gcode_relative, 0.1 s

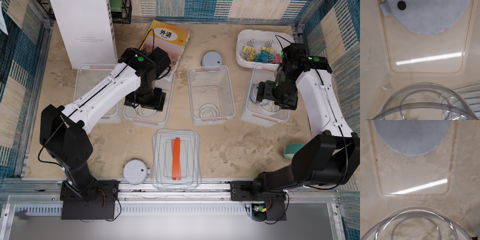R 297 -332 137, -1 -1 -100, -26 -97 1, 78. L 281 101 129, -7 3 -100, -16 -99 -2, 79. Camera 1 3 877, 30 -2 -96, 0 -100 3

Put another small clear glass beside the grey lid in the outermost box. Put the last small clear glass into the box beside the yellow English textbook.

T1 G91 G1 X-0.6 Y0.1 Z-14.2 A-0.1 B0.1 C0.0 S72.6
T2 G91 G1 X-1.1 Y0.9 Z-14.2 A0.3 B0.4 C-0.2 S73.1
